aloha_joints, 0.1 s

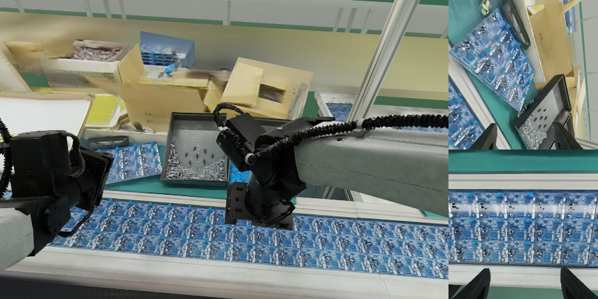R joints 41 86 59 -50 8 40, 242 -51 86, 26 4 -96, 1 -100 -4, 69. L joints 10 55 20 5 6 -68, 312 268 121, 87 5 -49, 48 -30 82, 55. Camera -65 0 527, 75 3 -66, 7 -100 4
[0.178, 0.960, 0.352, 0.089, 0.104, -1.183, 0.59, 0.712, 1.495, 1.022, -0.872, 0.137, 0.691, 0.74]

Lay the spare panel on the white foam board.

[0.102, 1.100, 0.236, 0.516, -0.085, -1.453, 0.53, 0.712, 1.495, 1.022, -0.872, 0.137, 0.691, 0.74]
